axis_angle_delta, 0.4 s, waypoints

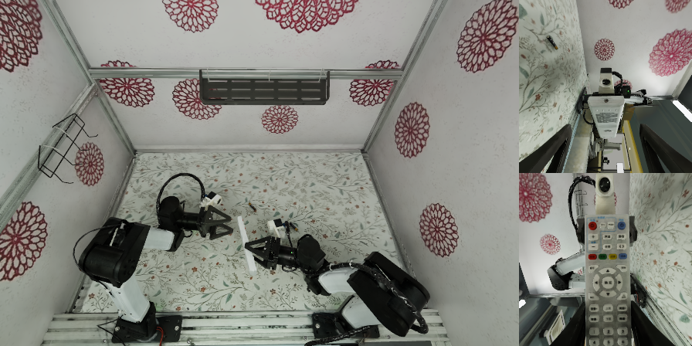R 186 -10 171, 20 98 0, -1 0 -100, 49. L 269 64 168, -13 -99 0, -1 0 100, 80. Camera -107 -26 915, 62 -2 -78, -2 -100 1

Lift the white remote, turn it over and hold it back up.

right position: 0.2 0.0 -0.3; rotation: -0.71 0.55 -0.43 0.7; gripper: 3.5
left position: -0.4 -0.3 -0.2; rotation: 0.16 0.86 -0.49 2.9; gripper: 7.9
